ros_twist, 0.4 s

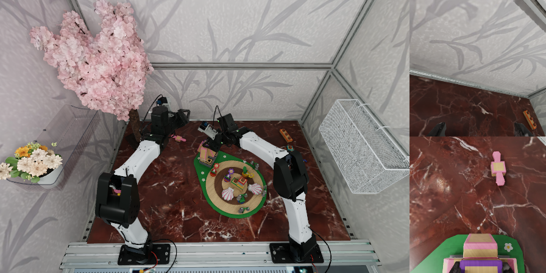R 459 54 132, 33 65 -69, 89 -45 0, 31. L 514 159 280, 87 -42 -26, -18 -76 62, 55. Camera -128 68 882, 64 -1 -77, -1 -100 0

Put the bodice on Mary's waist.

right_twist: {linear: {x: 0.011, y: 0.012, z: 0.024}, angular: {x: 0.07, y: -0.06, z: 0.02}}
right_gripper: {position: 0.055}
left_twist: {linear: {x: -0.106, y: 0.021, z: -0.002}, angular: {x: 0.21, y: 0.24, z: -0.19}}
left_gripper: {position: 0.055}
